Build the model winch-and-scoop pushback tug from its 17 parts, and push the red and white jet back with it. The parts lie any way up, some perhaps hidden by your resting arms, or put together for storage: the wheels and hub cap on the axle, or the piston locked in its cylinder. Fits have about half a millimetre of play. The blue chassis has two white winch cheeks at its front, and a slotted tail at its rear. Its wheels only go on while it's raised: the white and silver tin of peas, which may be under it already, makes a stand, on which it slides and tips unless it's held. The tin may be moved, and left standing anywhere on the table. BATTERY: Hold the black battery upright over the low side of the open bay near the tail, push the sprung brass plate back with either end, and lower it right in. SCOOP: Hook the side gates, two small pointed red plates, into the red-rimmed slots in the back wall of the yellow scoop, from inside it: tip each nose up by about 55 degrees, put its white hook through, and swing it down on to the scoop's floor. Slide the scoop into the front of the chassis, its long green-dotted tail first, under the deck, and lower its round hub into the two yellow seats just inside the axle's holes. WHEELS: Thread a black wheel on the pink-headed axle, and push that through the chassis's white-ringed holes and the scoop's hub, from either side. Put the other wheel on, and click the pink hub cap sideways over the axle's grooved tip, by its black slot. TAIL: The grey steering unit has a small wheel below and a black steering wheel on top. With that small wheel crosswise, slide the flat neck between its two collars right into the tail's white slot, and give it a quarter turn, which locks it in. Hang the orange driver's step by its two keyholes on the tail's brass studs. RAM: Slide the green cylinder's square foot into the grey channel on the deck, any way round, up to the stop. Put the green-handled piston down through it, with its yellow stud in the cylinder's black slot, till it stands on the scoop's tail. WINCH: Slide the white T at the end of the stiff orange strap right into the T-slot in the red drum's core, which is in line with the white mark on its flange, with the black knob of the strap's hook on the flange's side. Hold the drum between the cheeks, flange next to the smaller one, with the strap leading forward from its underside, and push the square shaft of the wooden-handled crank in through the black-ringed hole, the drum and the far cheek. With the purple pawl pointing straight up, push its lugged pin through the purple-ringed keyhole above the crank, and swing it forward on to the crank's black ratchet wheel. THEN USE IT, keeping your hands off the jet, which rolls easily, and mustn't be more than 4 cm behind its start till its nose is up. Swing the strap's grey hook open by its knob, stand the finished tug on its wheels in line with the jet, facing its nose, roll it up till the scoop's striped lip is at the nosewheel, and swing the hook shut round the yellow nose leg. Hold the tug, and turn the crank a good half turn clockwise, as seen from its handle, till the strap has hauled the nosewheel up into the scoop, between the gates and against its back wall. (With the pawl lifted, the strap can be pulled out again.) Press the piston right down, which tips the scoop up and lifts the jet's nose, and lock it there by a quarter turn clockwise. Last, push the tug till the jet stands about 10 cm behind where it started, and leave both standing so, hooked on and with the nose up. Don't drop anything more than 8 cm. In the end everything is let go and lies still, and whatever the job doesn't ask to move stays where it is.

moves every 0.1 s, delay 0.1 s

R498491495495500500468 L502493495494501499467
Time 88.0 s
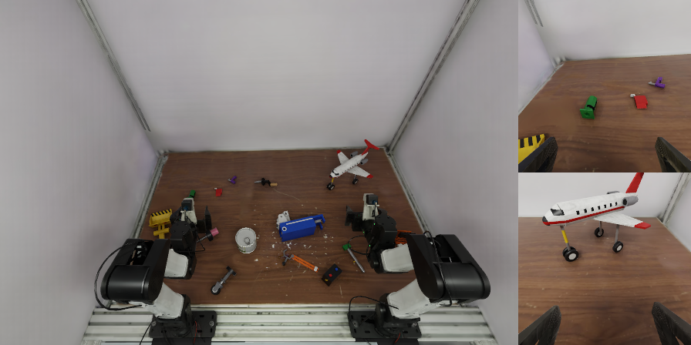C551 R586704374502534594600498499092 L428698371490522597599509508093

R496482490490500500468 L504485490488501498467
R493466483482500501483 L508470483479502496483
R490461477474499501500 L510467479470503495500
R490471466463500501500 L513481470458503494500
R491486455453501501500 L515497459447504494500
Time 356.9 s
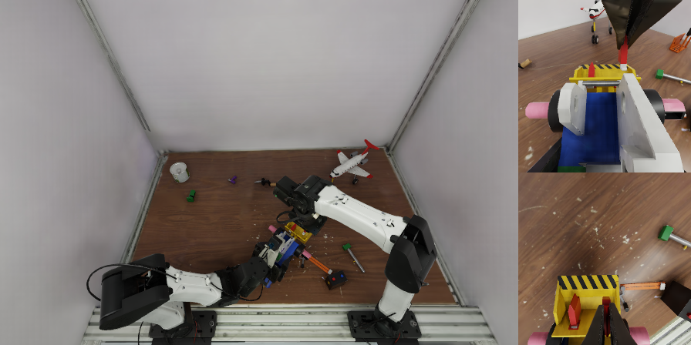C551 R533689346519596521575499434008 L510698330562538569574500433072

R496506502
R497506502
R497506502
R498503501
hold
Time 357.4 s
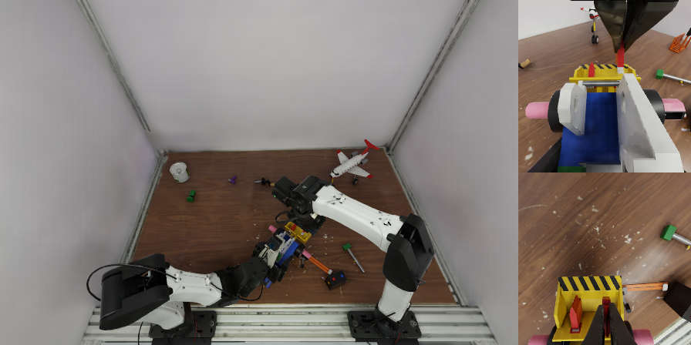C551 R532691347520596520575499434008 L510698330562538569574500433072

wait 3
R499502499
R498503498
R496505497
R496506496
R498506497
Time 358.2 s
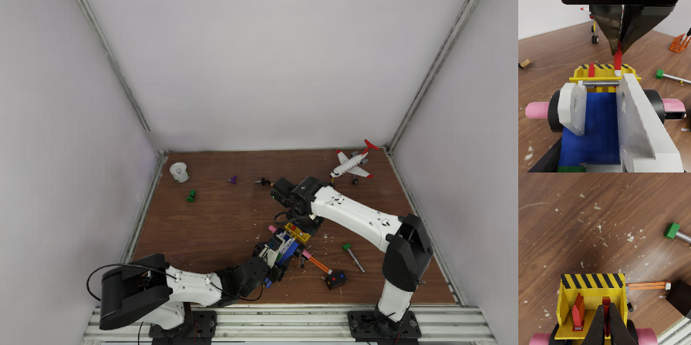C551 R530691347519596521575500434008 L510698330562538569574500433072

R501505498
R503504498
R503504498
R503504498
R503504498
R502502499
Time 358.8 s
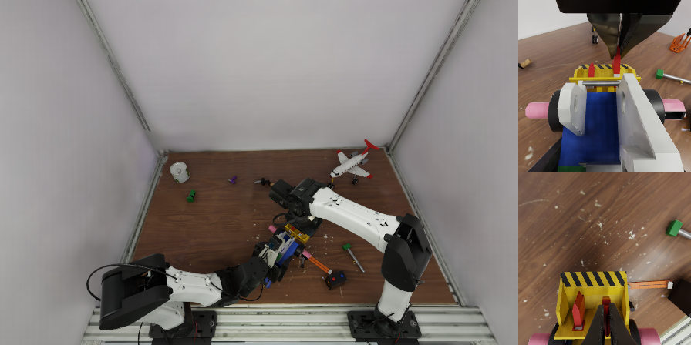C551 R530692346519596521575499434008 L510698330562538569574500433072

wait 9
R501500500
hold
hold
hold
hold
hold
R500500499
R499500499
R499500498
R498500497
R498500497
R497500496
R496500495
R496500495
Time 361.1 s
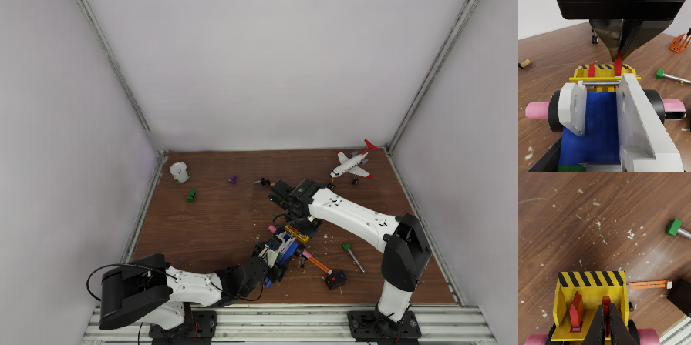C551 R530692346520596521575499434008 L510698330562538569574500433072

R497500495
R497500495
R497500495
R496501495
R497501495
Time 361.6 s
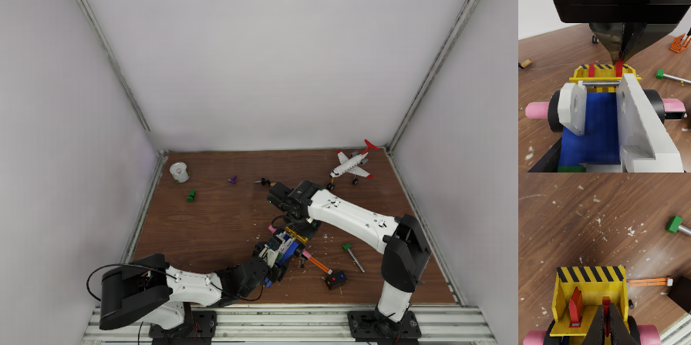C551 R529692344519596521575499434008 L510698330562538569575500433072

R497501495
R497501495
R497501495
R498502496
R498501497
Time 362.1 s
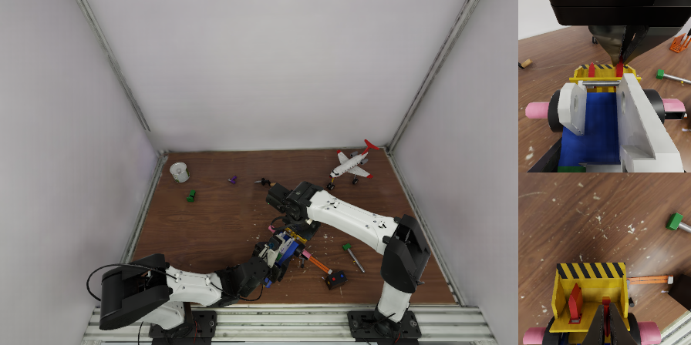C551 R528692344519596521575499434008 L510698330562538569575500433072

R498501497
R498501497
R498501496
R498501497
R498501497
R499501497
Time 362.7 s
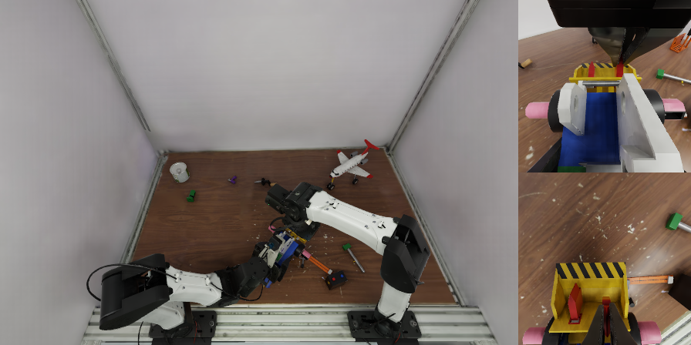C551 R528692343520596521575499434008 L510698330562538569575500433072

R499501498
R499500498
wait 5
R500500499498500502494
R500500500497500503494
R500501500495500505494
R501500502493500506494
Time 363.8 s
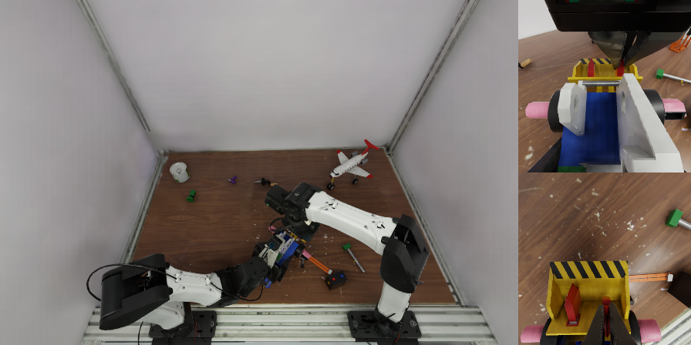C551 R528693343519596519575499433008 L510698330562538569574500433072

R501500502492500508494
R500499502492499509494
R499499502492498509494
R498498502492498509494
R498498503492498509494
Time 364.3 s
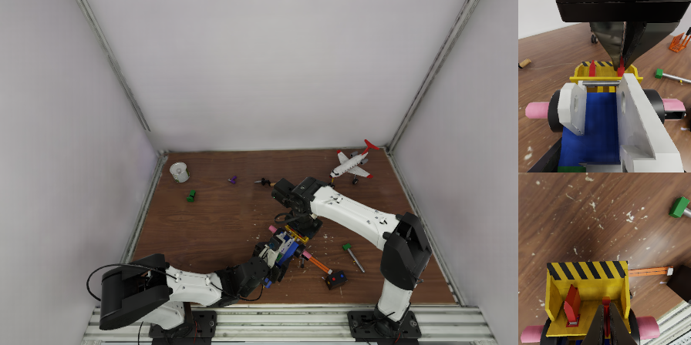C551 R528694343511599508573497432008 L511698329562538568574499433072

R498498503492498510494
R498499503492498510494
R498499503492497510494
R498499503492497509494
R498499503492497509494
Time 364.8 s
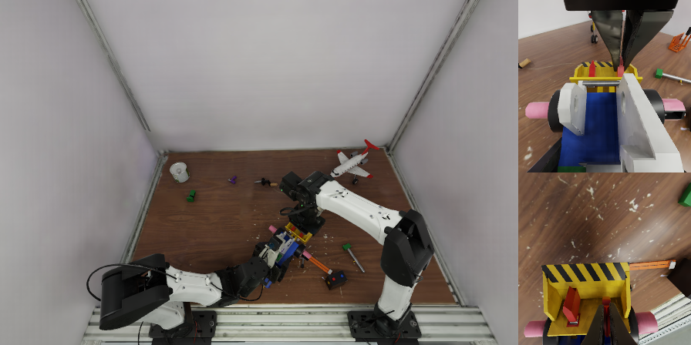C551 R529695343501600498573498432008 L511698329562538568574499433072

R498498503493498509494
R498497502494498508494
R498497502496498506494
R498496502498498504494
R498496502499498503494
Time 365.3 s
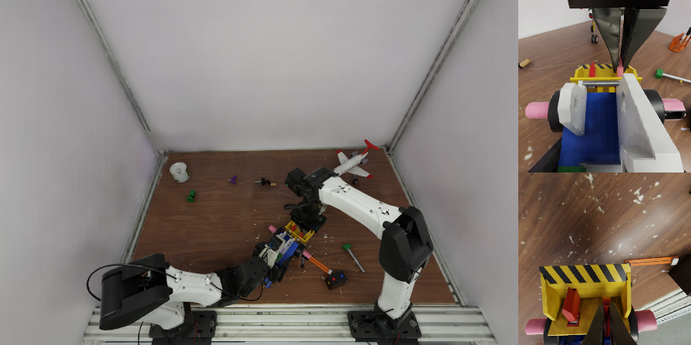C551 R529696343494599490574497433008 L511698329562538569574499433072

R499496502
R499496502
R499497501
R500497501
hold
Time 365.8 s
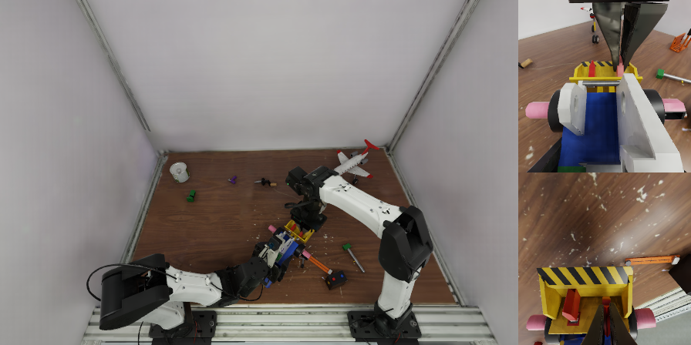C551 R528695343492599489575498434008 L510698330562538569575500433072

hold
hold
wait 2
R500501501499501501494
R500501501498501502494
R500502500495500504494
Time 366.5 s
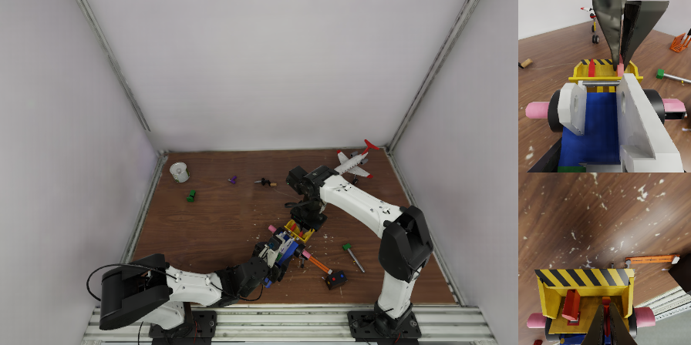C551 R528695343491599488575499434008 L510698330562538569575500433072

R499503499493500506494
R498503498492500507494
R498503498492500508494
R498503498492499508494
R498503498491499508494
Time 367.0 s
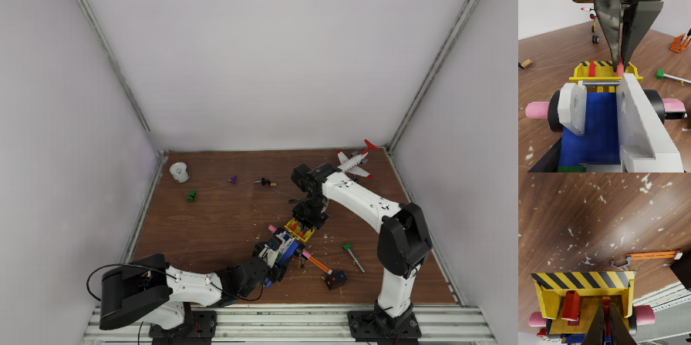C551 R528696343484597480574499433008 L510698330562538569575500433072

R498503498491499508494
R498503497491499508494
R497501497492499508494
R497501497493499507494
R497500497496499505494
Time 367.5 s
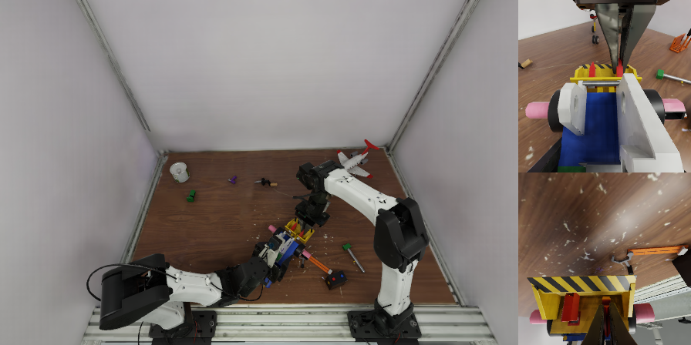C551 R528697343475592469574498433008 L510698330562537569575500433072

R498500497497499503494
R498500498
R499500498
R499500498
R499500498
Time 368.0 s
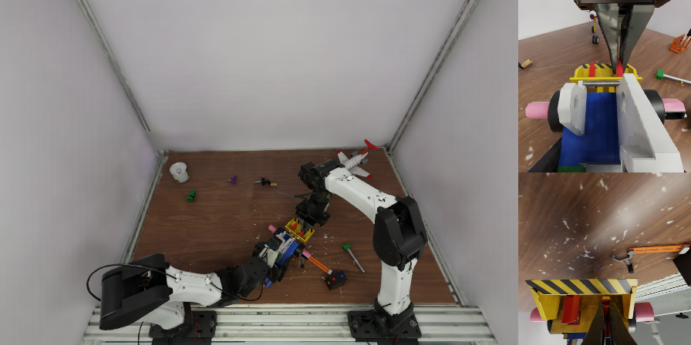C551 R528697343473591468575499434008 L510698330562537569575500433072

R499500498
R499500498
R499500498
R499500498
R499500498
R499500498
R499500498
R499500498500500500516
R499500498500500500516
R500500499500500500513
R503502503
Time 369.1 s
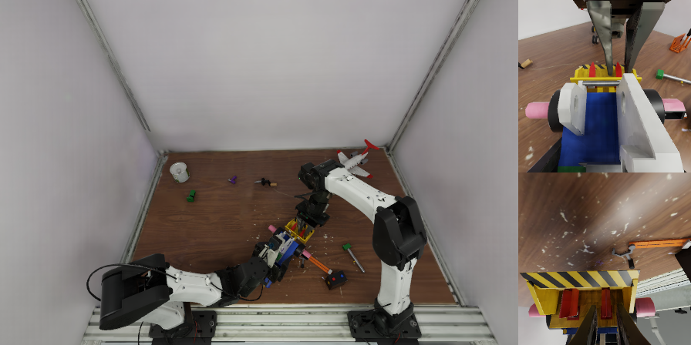C551 R527696342470589465575499434022 L510698330562537569575500433072

R505503505503500497500
R505503505503500497500
R505503505503500497500
R504503504502500498500
R502502504
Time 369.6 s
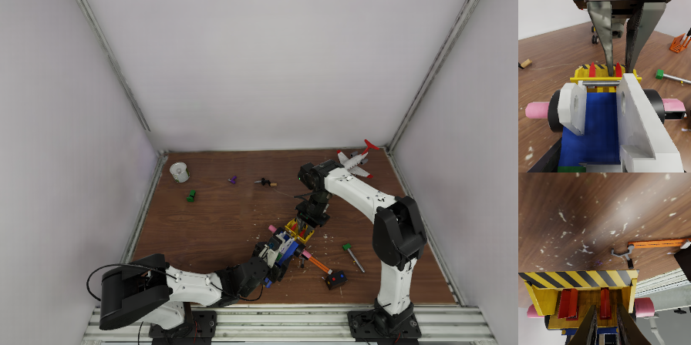C551 R528696342472590466575498434022 L510698330562537569575500433072

R501501503
R500501502
hold
hold
hold
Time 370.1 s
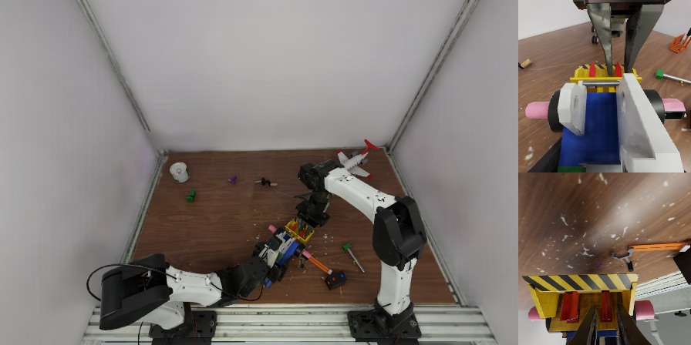C551 R528697343473590467575499434022 L510698330562537569575500433072

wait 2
R502493502
R505485504
R506474510502498502500 L496502503499493500490
R508467515505497503500 L492504507497487500490
R505468520511493508516 L484507513495476500490
R502472522516490511516 L480507519493467500490
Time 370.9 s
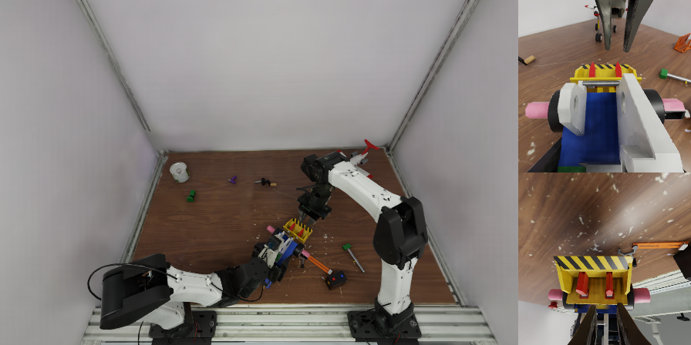C551 R528689348469591472575505434026 L509699330558539571578499437072

R498474525521487515508 L475507522492460500490
R492469531527485519500 L469508524492456501490
R488463536533484523500 L462512523492454502490
R486461538535484525500 L457517521491454505490
R485463538535483525500 L452519519491453507490
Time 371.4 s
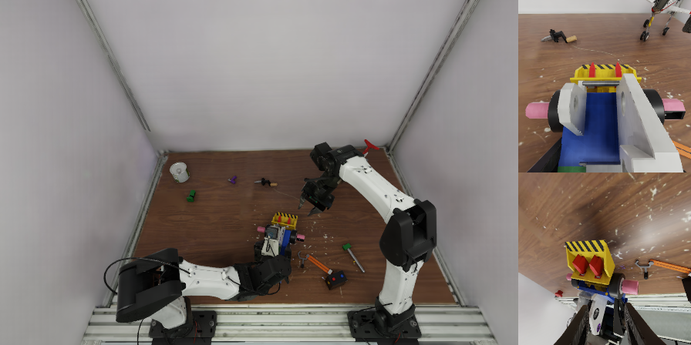C551 R529682358457590489580532449038 L507701337527548584596489476072

R484465539535483525500 L448518518492453509490
R484468535532485522500 L443515518493453510490
R485468530529486520500 L438513517493453513490
R488471520522490515500 L436510514493455515490
R490474512516492510500 L436507511493457517490
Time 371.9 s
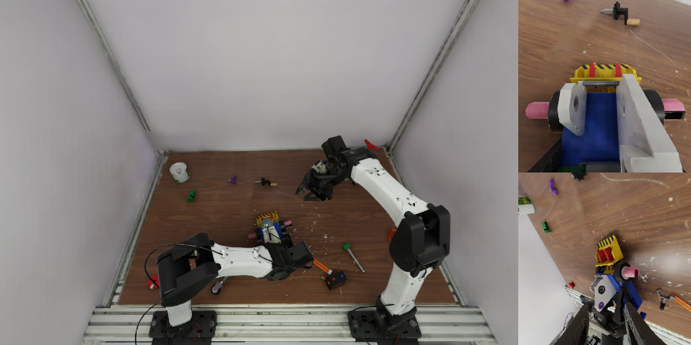C551 R526677369438578506574561474038 L501707346487563577594484529072

R493478506511495507500 L440506504493465517490
R495481503509496506500 L445507497492472518490
R495481503509497505500 L451507490493483519490
R496482503508497505500 L458508487493490520490
R497484502507498504500 L461510484493495520490
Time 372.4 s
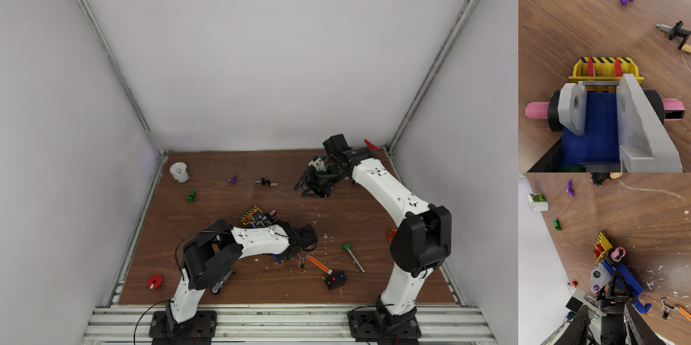C551 R524673371433574510572567482038 L494710352463566565576482562072

R498490501504499503500 L462512485492497520490
R499496501 L463512484491497520490
L463512484491497520490
R501503500 L463512484491497520490
R501503500 L463512484491498520490
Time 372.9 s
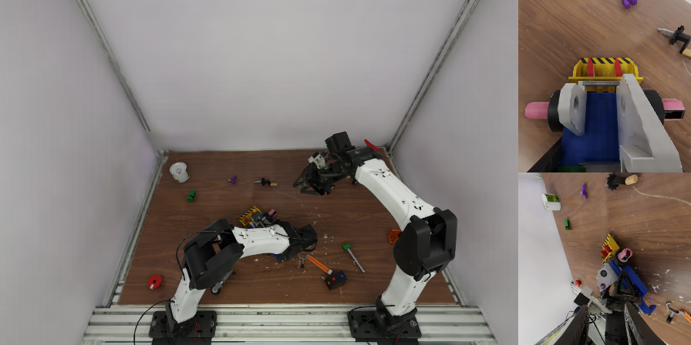C551 R523670371431571512570570486038 L494710353462565565575481563072

R501502500 L463512483490498520490
L463512483490498520490
L464511483490498519490
L467510483489498518490
L472508484489498514490
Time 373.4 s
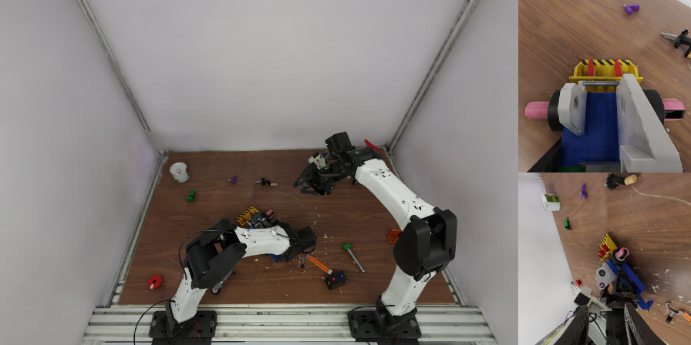C551 R524670371431571512570570486038 L490711352456562566576486563072

L477506485490498512490
L481505486491499510490
L484503488492499508490
L488503490493499507490
L490502492494500506490
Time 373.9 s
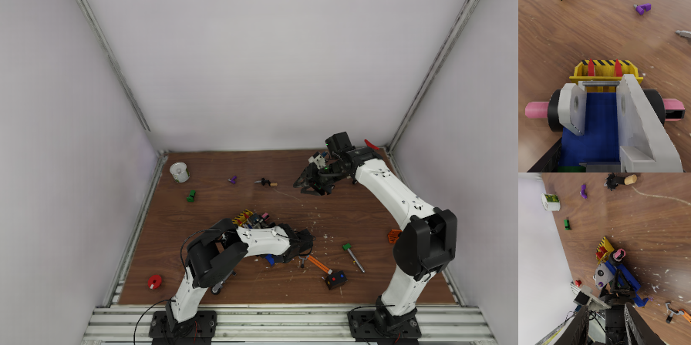C551 R524670371431571512570570486038 L487712350452562562576494565072

L492501494495500504490
L496500496497500503490
hold
hold
hold
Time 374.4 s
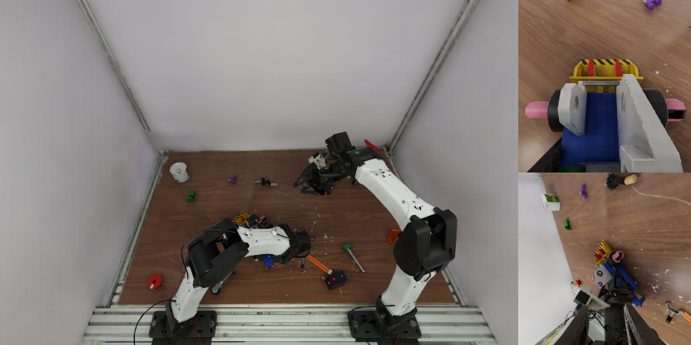C551 R524670371431571512570570486038 L485713349449562559575500566072

hold
hold
hold
hold
hold
hold
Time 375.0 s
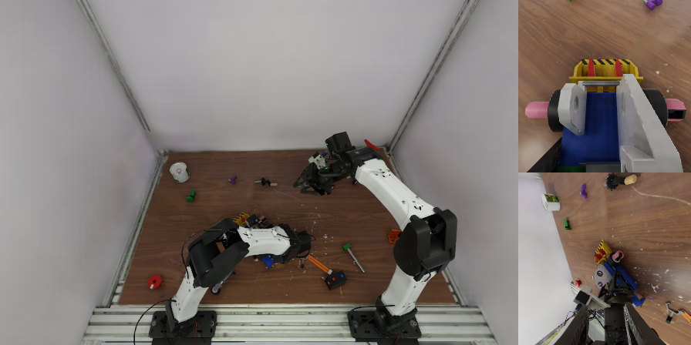C551 R524670371431571512570570486038 L485713349449562559575500566072

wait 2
L501499501500501500516
L500499501500501500516
L500498502501501500512
L501495505504501500500
L501495505505501500500
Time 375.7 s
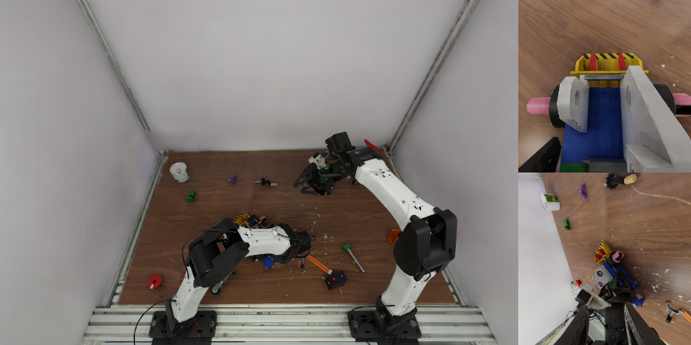C551 R524670371431571512570570486038 L485714347449565556575502566087

L501495505505501500500
L501495505504501500500
L501496505504501500500
L501496504503500499500
L501497503
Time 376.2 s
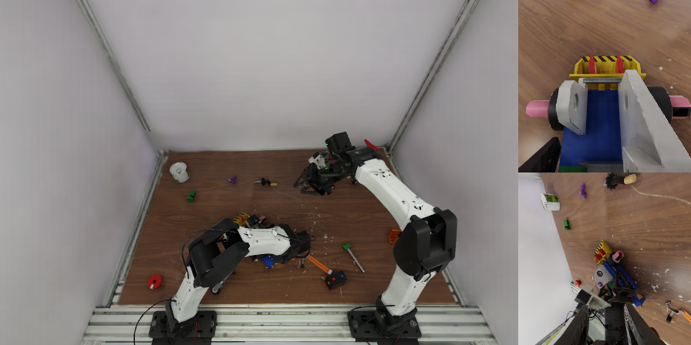C551 R524670371431571512570570486038 L485713348449564558575502566087

L501498501
L501498501
hold
hold
R513499494500502496500 L505493494
R525497487500504492500 L510488489
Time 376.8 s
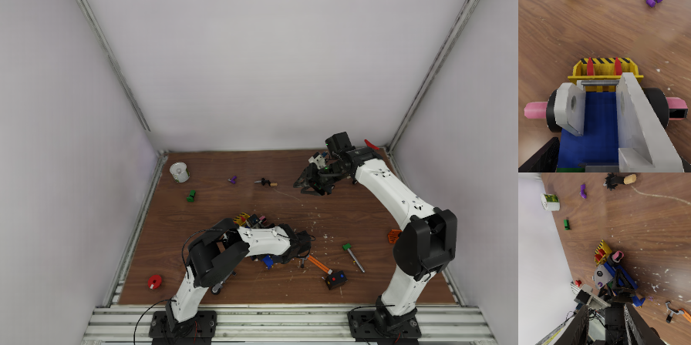C551 R524671371431572512570570485038 L485713348449563558576501565087

R546492476501507486500 L514477483
R560482466504509482500 L516469479499500500500
R570476460506510479500 L504463484498500501492
R573478458505510476500 L490459491498499502492
R574485457503510475500 L478455499497499502484
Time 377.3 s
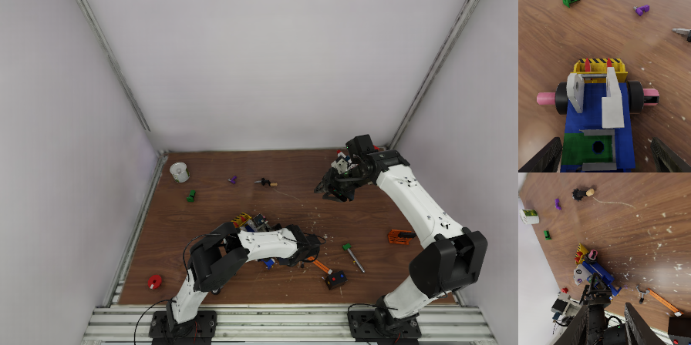C551 R546666362450583523580555475038 L489704345450562560577499564080

R574491456501509474500 L474451506498499501484
R575493455500510474500 L471452511498499501484
R575490455500509474500 L471455513497501502484
R575489455500509474500 L469468515497506503484
R574488455500509473500 L466479518497510503490
